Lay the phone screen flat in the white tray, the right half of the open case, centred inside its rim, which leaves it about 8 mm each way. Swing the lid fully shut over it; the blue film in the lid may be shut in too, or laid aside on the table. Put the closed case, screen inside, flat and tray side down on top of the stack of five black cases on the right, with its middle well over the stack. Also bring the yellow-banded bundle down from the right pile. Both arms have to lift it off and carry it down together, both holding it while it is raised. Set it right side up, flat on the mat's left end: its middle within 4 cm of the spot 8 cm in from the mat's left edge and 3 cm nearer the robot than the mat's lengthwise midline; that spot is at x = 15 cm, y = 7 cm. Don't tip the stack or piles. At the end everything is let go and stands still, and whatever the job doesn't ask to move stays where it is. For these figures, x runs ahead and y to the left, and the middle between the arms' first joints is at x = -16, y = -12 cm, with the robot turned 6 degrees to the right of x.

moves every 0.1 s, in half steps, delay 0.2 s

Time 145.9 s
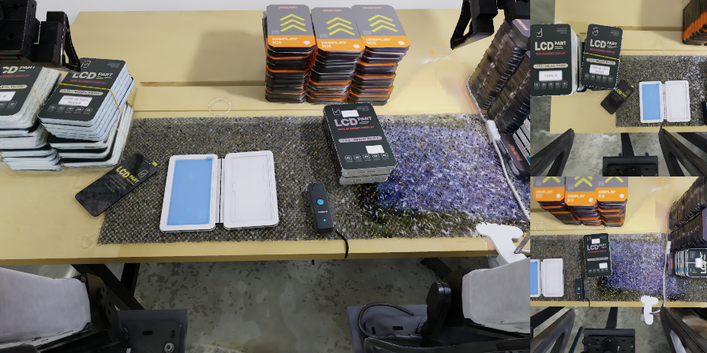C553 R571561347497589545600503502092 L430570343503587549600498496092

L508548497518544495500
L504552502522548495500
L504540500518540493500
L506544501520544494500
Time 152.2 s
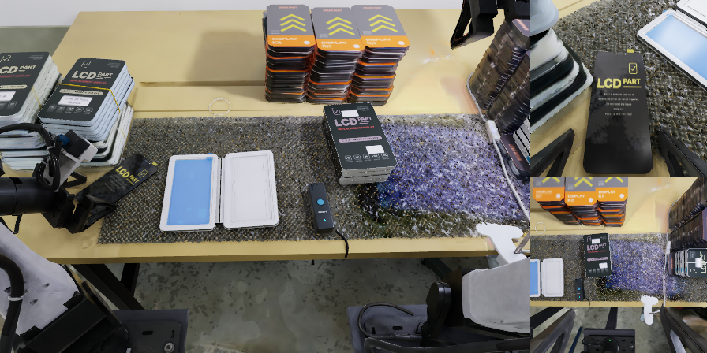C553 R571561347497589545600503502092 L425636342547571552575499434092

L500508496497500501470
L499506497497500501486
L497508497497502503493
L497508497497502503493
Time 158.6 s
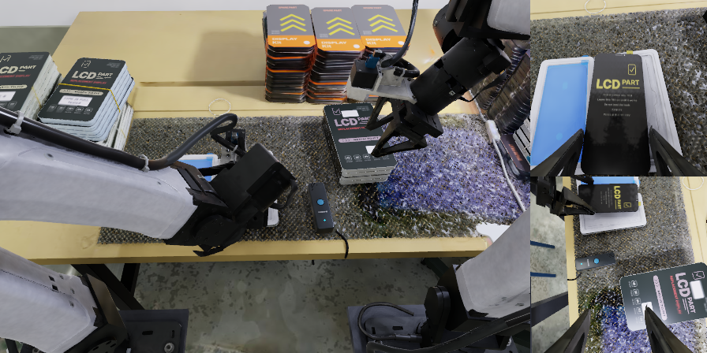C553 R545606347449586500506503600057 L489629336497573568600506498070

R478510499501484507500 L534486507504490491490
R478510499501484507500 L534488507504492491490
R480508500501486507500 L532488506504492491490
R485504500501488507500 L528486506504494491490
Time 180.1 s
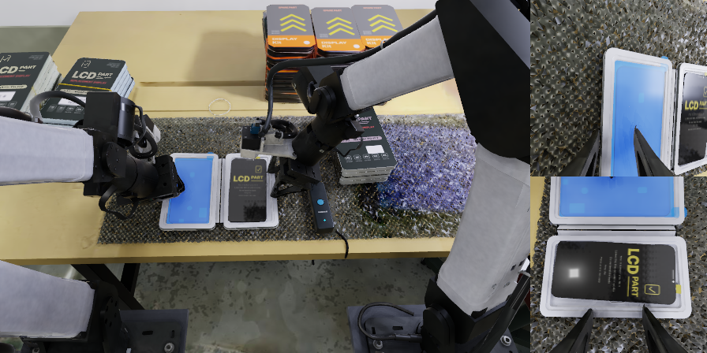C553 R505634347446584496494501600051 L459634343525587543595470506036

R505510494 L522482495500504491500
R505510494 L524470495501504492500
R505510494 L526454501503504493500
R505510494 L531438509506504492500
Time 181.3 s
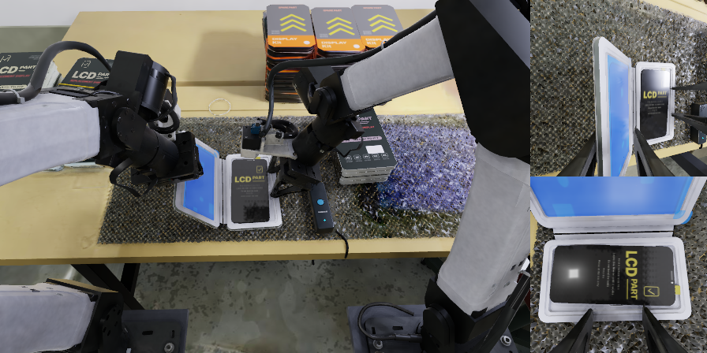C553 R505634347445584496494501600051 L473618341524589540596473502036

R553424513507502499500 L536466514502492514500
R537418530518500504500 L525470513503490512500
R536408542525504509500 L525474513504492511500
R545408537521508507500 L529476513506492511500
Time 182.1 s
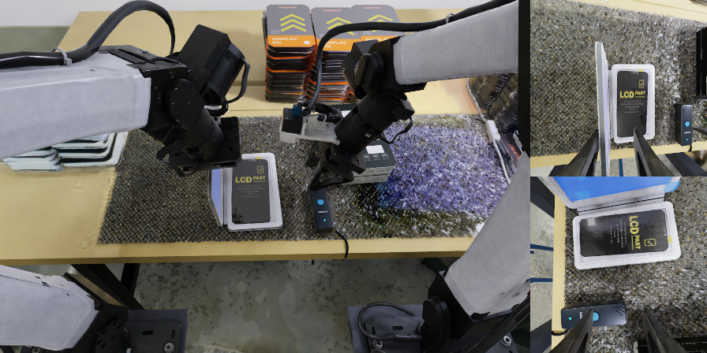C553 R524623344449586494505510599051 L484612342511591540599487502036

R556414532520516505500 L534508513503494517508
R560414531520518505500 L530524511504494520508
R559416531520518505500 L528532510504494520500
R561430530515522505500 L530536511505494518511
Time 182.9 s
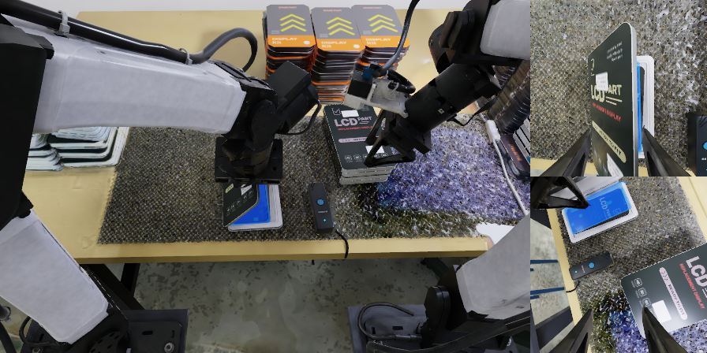C553 R548611347449586507533512594051 L495625342492592538600508502059

R521468522493538510494 L527526508503496517500
R502468521491540509495 L534516507504496515500
R494468519491544511500 L539500511506496507500
R486468516489546510500 L535478511508496497500
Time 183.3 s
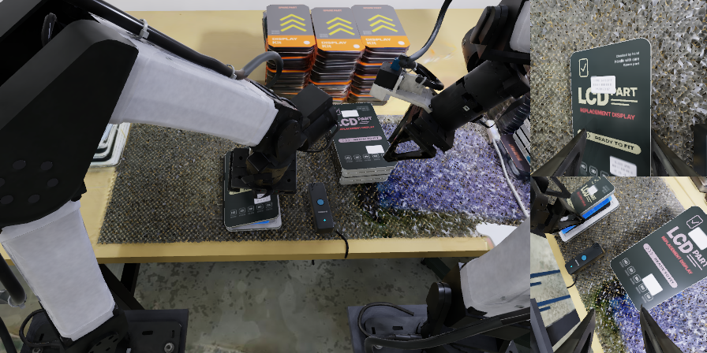C553 R554610347449585510548519585045 L500631343486591538599514502064

R481468513489546510500 L531464509506496492500
R474470508487546510500 L517450506500498480493
R469470506487546510500 L511438505495500467493
R454474506487546510495 L505428502491502457491
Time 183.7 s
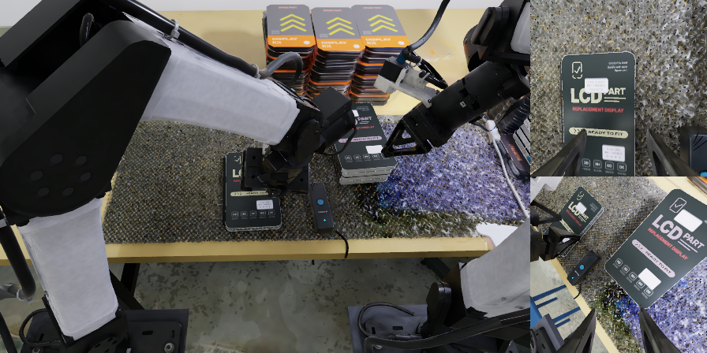C553 R553610348449585513565528570044 L503630344486591539599513503061

R444476503487546510495 L496430500486504452494
R427480502485546509500 L483454490481508454491
R417482500483548508500 L477470483478512455494
R441482500487538505500 L488482484484512467500
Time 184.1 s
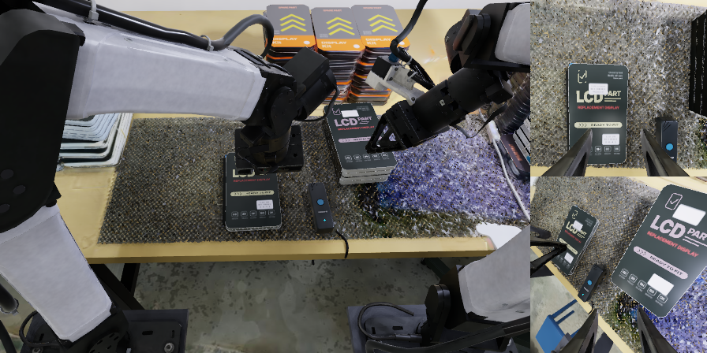C553 R545611349449585516576536554040 L501619346506593535599491506049

R442482498487540505500 L487484485487514466494
R435484504489542504500 L478486486488514462494
R438482501491534505500 L476486489489510466500
R438482501489538506495 L476486489490512465494
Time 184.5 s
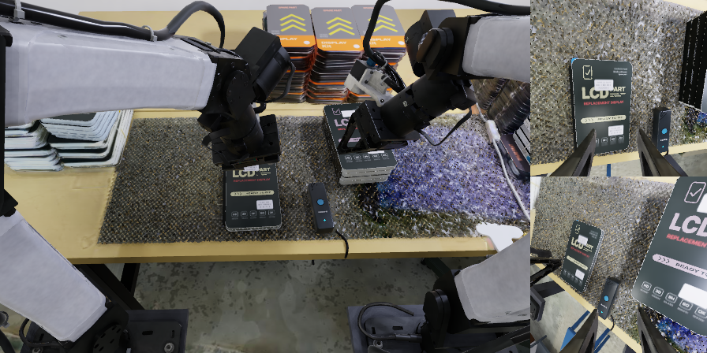C553 R533613348451585517583541537040 L496618345521594528597476507041

R431484502489542504495 L477490488489514460494
R440484502494536504500 L479492488491512465500
R441492500489540504500 L483500488495514467500
R438498505489542506500 L483510488498514471500
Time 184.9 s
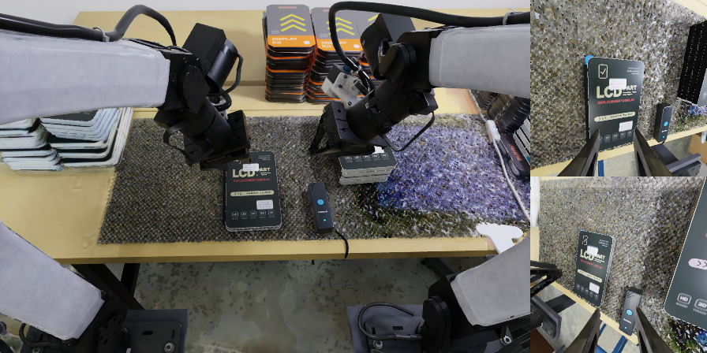C553 R522614347452586517587544522036 L488619345534591522592463510035

R450494504491534505500 L486508487499512478500
R464514502492524503500 L488518488500512485500
R472522505499516502500 L491526491503510488500
R470526504502510501500 L484534491500508491500
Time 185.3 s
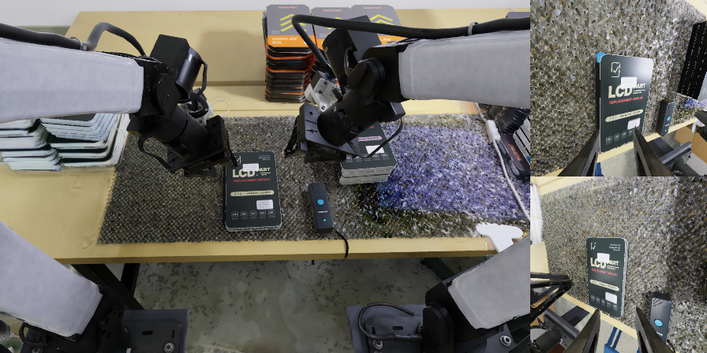C553 R514616347453586520588547506036 L485622345544588520589454508035

R479512502503506499500 L492526488497508492500
R483508503 L498514490498508495500
R484506506 L505504494501506494500
R483508503 L505502494501504494500
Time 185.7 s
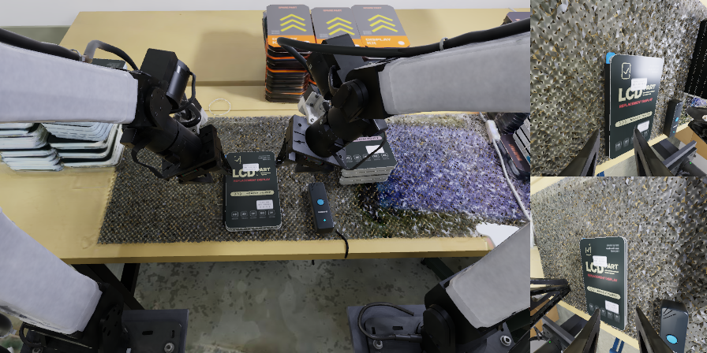C553 R511622347454586520588546503036 L482626344545587519588453506035

R485506504 L503502493498504495500
R484502506 L503500493498504495500
R484500506 L505498494498504495500
R485500504 L505498494498504495500
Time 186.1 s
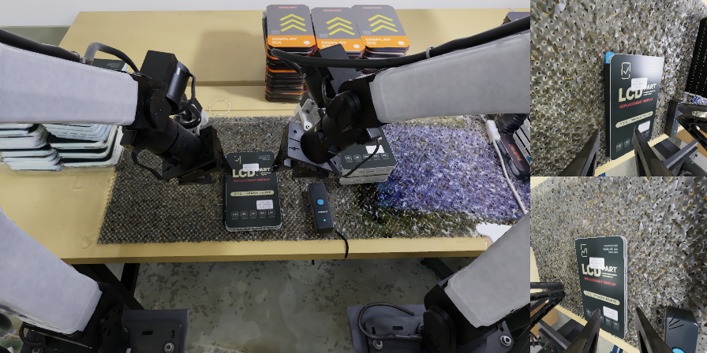C553 R510625347454587520589546503036 L482626345545587520588453505035

R484500506 L505498494498502495500
R489496506 L504498495498502495500
R490490507 L505500494498502495500
R490486507 L505498494498502495500
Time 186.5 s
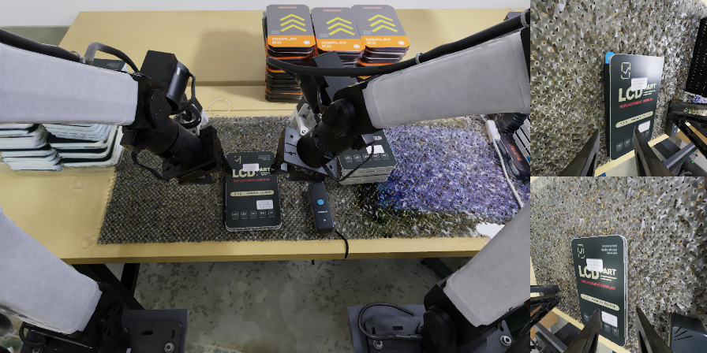C553 R509628347454587520589546503036 L482626345545587520588453505035

R490484507 L505500494498502495500
R490484507 L505498494498502495500
R490484507 L505500494498502495500
R490484509 L505500494498502495500
R490484509 L505500494498502495500
R491484509 L505500494498502495500
R492484508 L505498494498502495500
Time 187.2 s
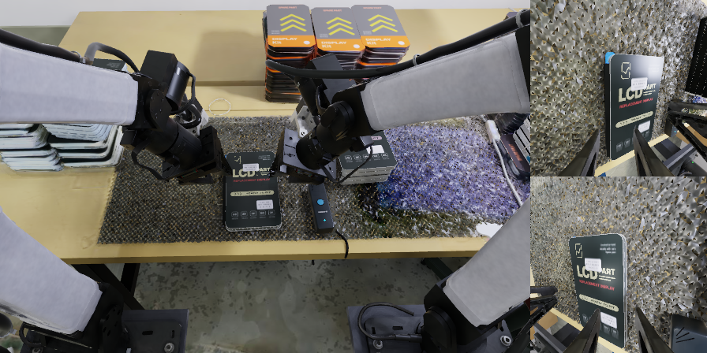C553 R508628346455587520589546503036 L482626345545587520588453505035

R492484508 L502500495498502495500
R492484508 L502500496
R494484508
R494484508
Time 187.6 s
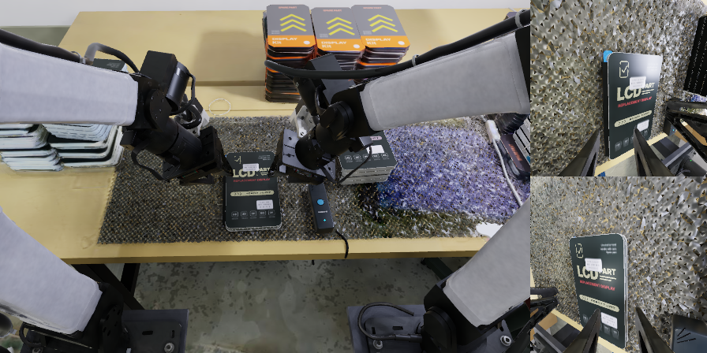C553 R508628346455587520589546503036 L483626344547586519587452505035

R494484508
R492484508
R494484508
R494484508
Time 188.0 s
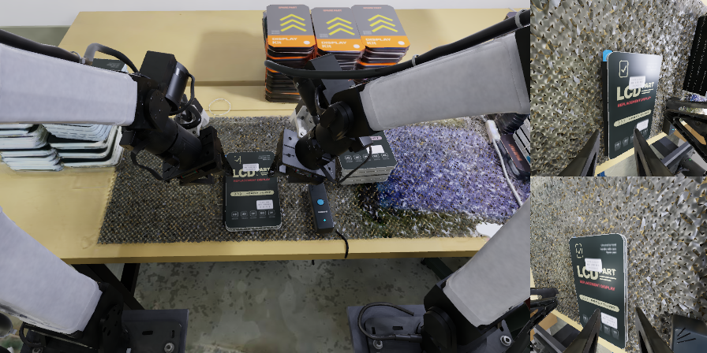C553 R508628346455587520589545502036 L483626344547586519587451505035

R494484508
R494484508
R494484508
R494484508
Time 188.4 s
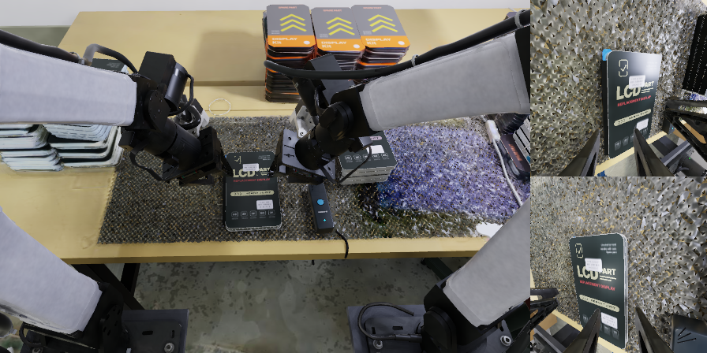C553 R508628346455587520589545503036 L483626344548586519587451505035

R494484508
R494484508
R494484508
R494484508
R496486509
R498492505
R499496502
hold
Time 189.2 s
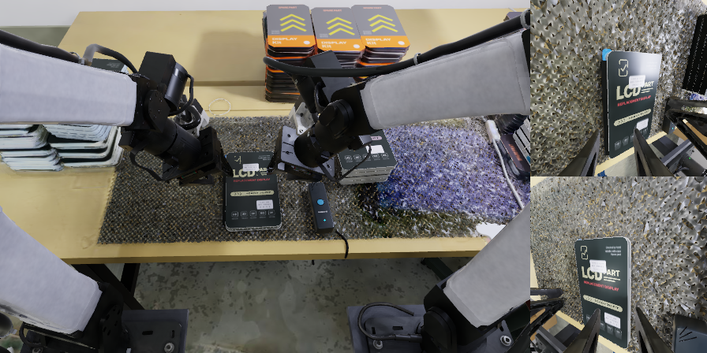C553 R508626347454586522589546503036 L483626344548586519587451505035

hold
R501514498 L502514496
R501526494500496500500 L503526493
R504534486 L504528491
R511548476491496496500 L505526494
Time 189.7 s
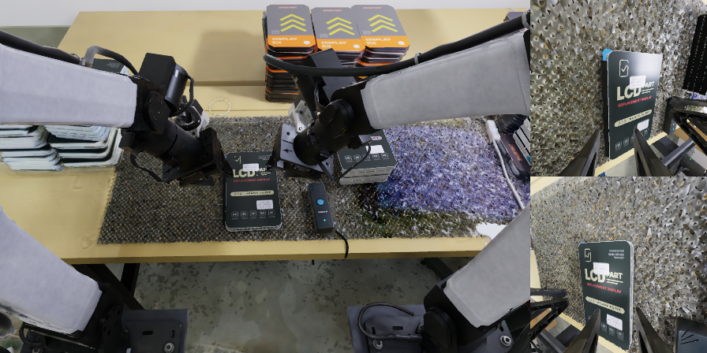C553 R506625349452584525588548505036 L483628344548586519587451504035

R512554473489496495500 L508520497
R511556474487496494500 L508520497
R512554473488496492500 L506516496
R511554474490496493500 L505514498
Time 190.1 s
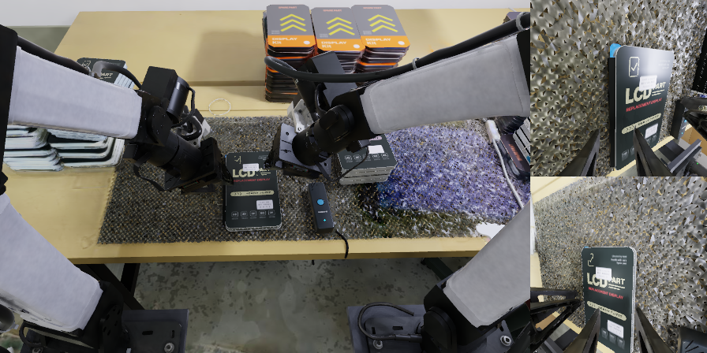C553 R506627349452584526587548506036 L482632343548586519587451504035

R509552475490496493500 L507514499
R510554474488496492500 L507516499
R510548474487496494500 L506512496
R511542474489498495500 L505512494
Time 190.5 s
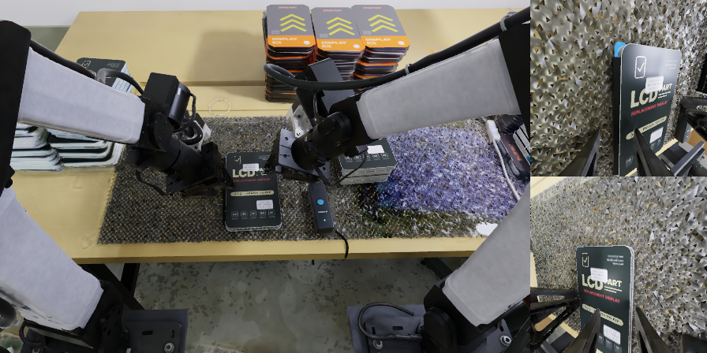C553 R506630349452584526587548506036 L483634344548585520587450504035

R511538474489498495500 L504512491495498502500
R511538474490498493500 L504512491495498502500
R511538474489498495500 L504512491
R511536474489498495500 L504512491
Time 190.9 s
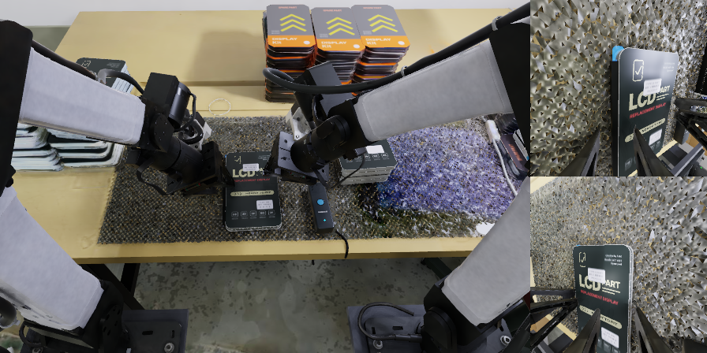C553 R506630349452584526587548506036 L483634344548585520586450504035

R513536475487498494500 L504512491
R513536475487498494500 L504512491
R512536477489498495500 L504512491
R512536477490498493500 L502512490
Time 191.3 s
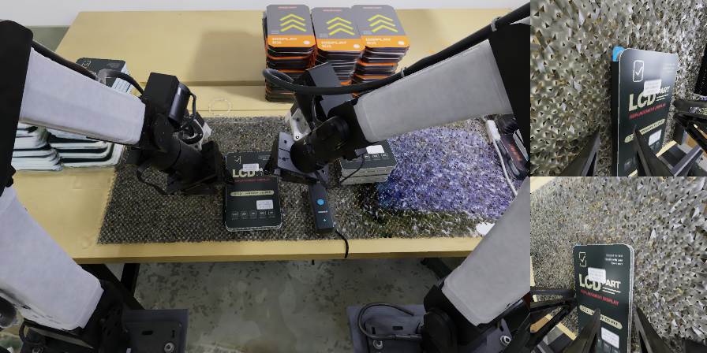C553 R506631349452584526587548506036 L483634344549585521586450505035

R513536475490498493500 L502512490
R513536475489498495500 L502512490
R513536475487498494500 L502512490
R512536477489498495500 L502512490
R512534477490498493500 L502512490
R512536477490498493500 L502512490
R512536477489498495500 L502512490
R512536477489498495500 L502512490
R512536477489498495500 L502512490
R512536477489498495500 L502512490
R512536477490498493500 L502512490
R511528481492498494500 L502512490
R507514490495498498500 L502512490
R507512490 L502512490
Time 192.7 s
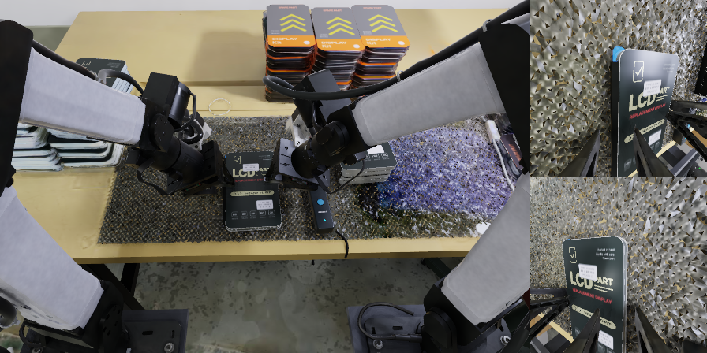C553 R507634347453585523588547505036 L483634344549585521586450505035

R506512492 L502512490
R498512490 L509510491
R490514489 L513508490
R483512490 L516506489
R478510490 L515506491
R476506494497498503500 L518502495498502499500
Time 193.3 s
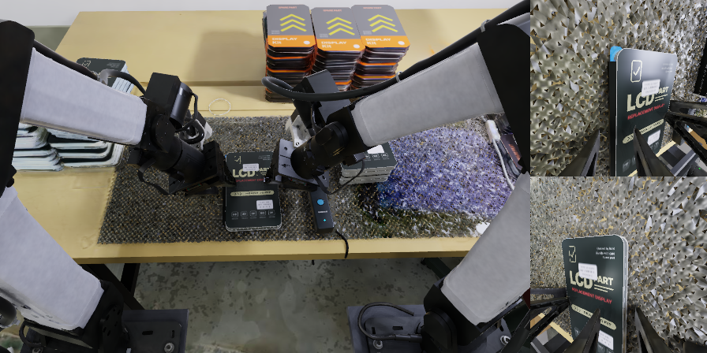C553 R505634347453585523588547507036 L484634344549585520586449504035

R477502497498496505500 L520500496499502497500
R481502498498496505500 L519498497500504496500
R480498495497496507500 L519496497500504496500
R476496496496494509500 L521494498499504493500
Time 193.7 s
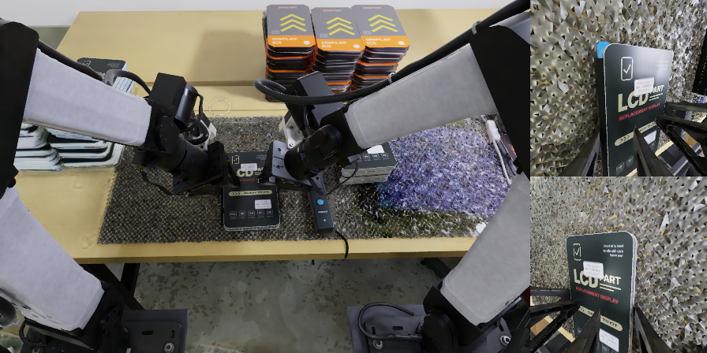C553 R503633347452585523588548507036 L486634344550584520586449504035

R471492496498494510500 L525490498500504491500
R469492495497492512500 L525490498500506491500
R467490496497492512500 L527490499500506489500
R465490495499492513500 L529488498500506489500
R465490495499492513500 L529488498500506489500
R466490493497492512500 L528488497500506489500
R467490490494490513500 L528488497500508489500
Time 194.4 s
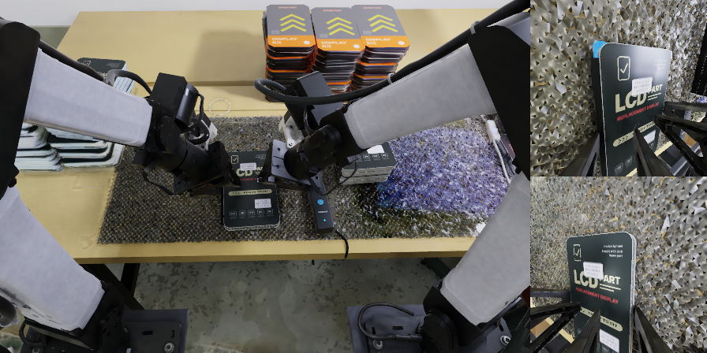C553 R503633348452584525588548507036 L486634344550584521586449504035

R467490490496490514500 L528488497500508489500
R467490490496490514500 L528488497500508489500
R467490490494490513500 L528488497500506489500
R467490490494490513500 L528488497500506489500
R467490490496490514500 L528488497500508489500
R467488490496490514500 L529480498502508490500
R467486490494490513500 L530474500503508488500
R467484490494490513500 L531464505505508489500
R465480489496490514500 L532454508508508488500
R467472490496490514500 L530446507508508488500
R467464490494490513500 L532438508508508488500
R468450492497492512500 L533426515510506487500
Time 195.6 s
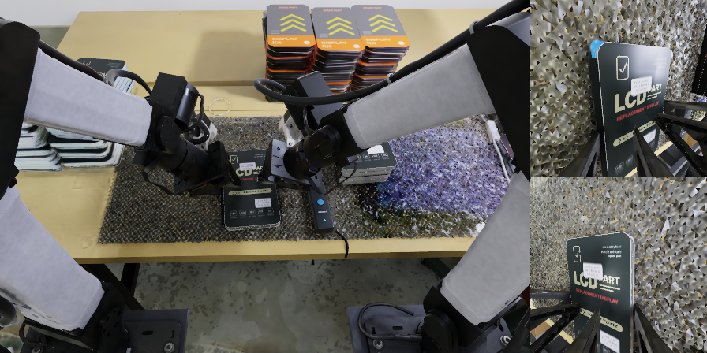C553 R503633347452584524587548508036 L486634343549585519586449505035

R470438498501492513500 L530418520513506486500
R471440502502494514500 L530426522515506487500
R469448506504494515500 L529436524515506487500
R469456506504494515500 L530446522514506489500
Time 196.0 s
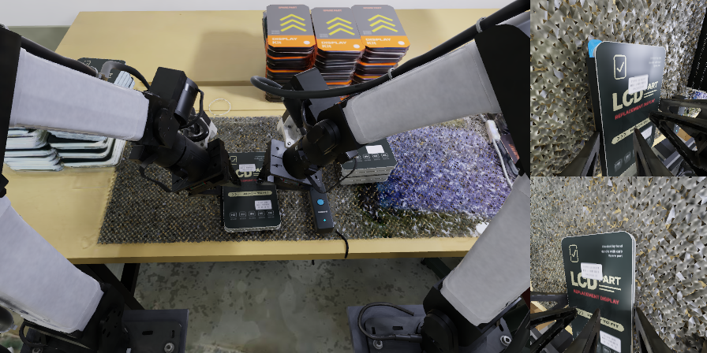C553 R503631345452586521588547507036 L486630342550585518586449505035

R469458506504494515500 L530446522514506489500
R469458506504494515500 L530448522514506489500
R469458506504494515500 L530448522514506489500
R469458506504494515500 L530448522514506489500
R469458506504494515500 L530448522514506489500
R470462504504494515500 L530448522513506486500
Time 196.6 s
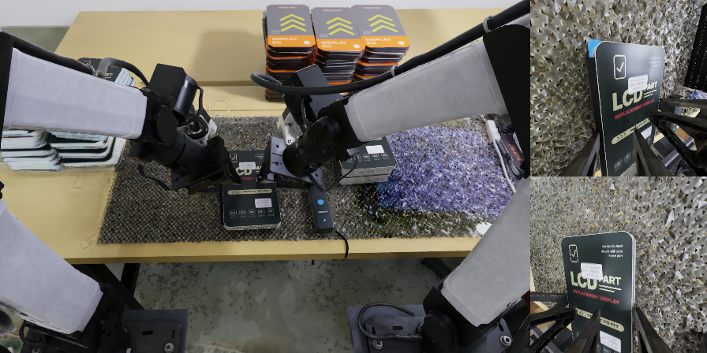C553 R503631346452585521588547507036 L486630342550585518586449505035

R474470499502494514500 L531454518513506486500
R474476495499492513500 L531458514508506486500
R474476495499492513500 L532460512508506486500
R479448497499492513500 L537430514508506486500
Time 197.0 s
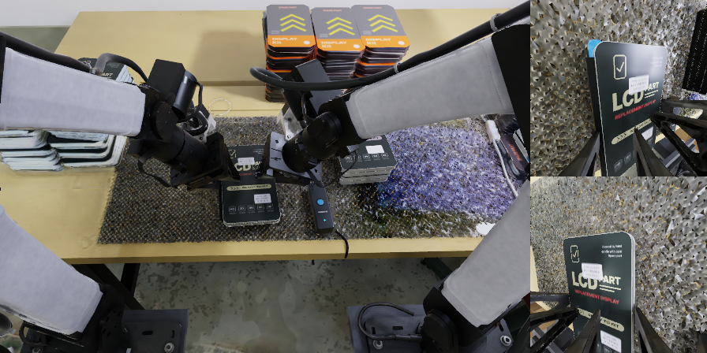C553 R502629347452585523588547507036 L486628343549585519586449504035

R486422498499492513500 L543402517508506486500
R500406509502492514500 L556384527511504485500
R512406518504490515500 L568384535514504484500
R528426521501488513500 L587408537509504484500
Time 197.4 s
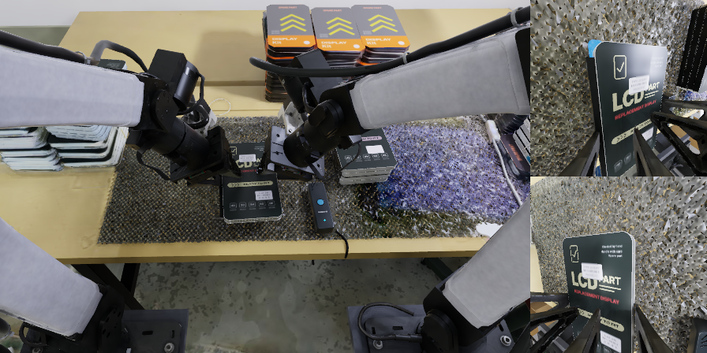C553 R504622347453586522588547506036 L487621344549585518586450505035

R538442523500486515500 L597428537506502487500
R518460513500484515500 L578452526501502487500
R517480510498482514500 L577470523499500488500
R526494511493482515500 L584474527498500490500
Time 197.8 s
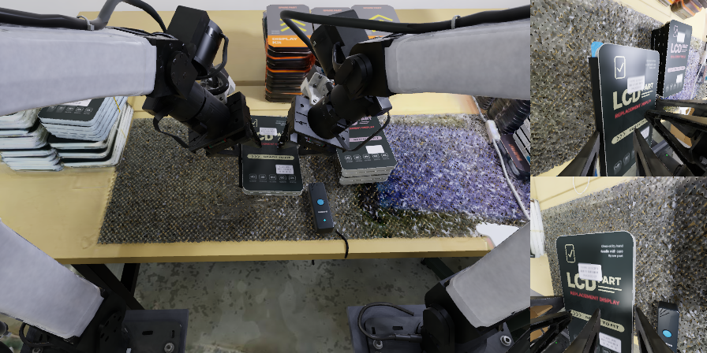C553 R515614352455586523589546503036 L498611350550584522585448501035

R525502513491484516500 L586474528499502488500
R528504517493482516500 L589476531500502489500
R532502517493482516500 L596476534503500488500
R530500516495484515500 L595474533503502488500
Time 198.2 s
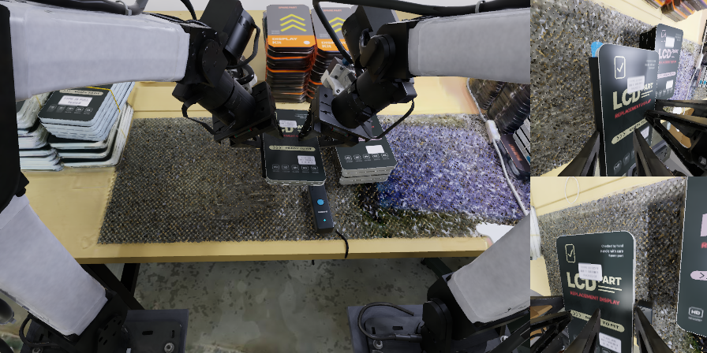C553 R523614356454587520589546503036 L506611353550584521585448504035

R529500518497484516500 L595474533503500488500
R531502518496484518500 L600474536502500490500
R527502514494484519500 L594476529502502490500
R527504514495484520500 L596478530502502490500
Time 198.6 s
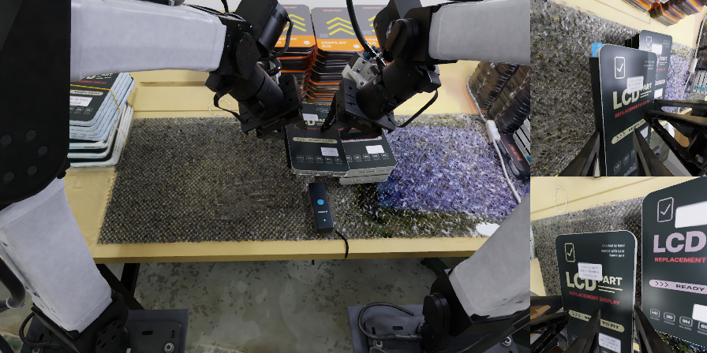C553 R535614361455587519589545503036 L518610359551584522585448504035

R528504517495484522500 L601480530502500490500
R518502514497484523500 L591482523502502490500
R516510514497484523500 L590492518500502491500
R515516515498484523500 L590500518500502491500
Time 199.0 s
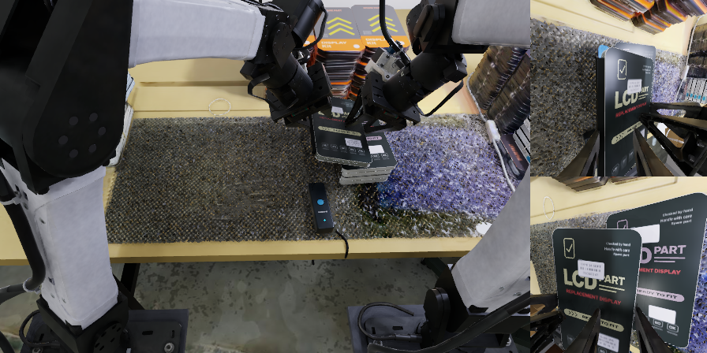C553 R546615366455588517589545503036 L529610365551583523585447504035

R502514510499486522500 L578498511500504491500
R493522501497486523500 L570506505500504491500
R488524501497488523500 L567508506500502489500
R485522500497490523500 L562504504502504490500
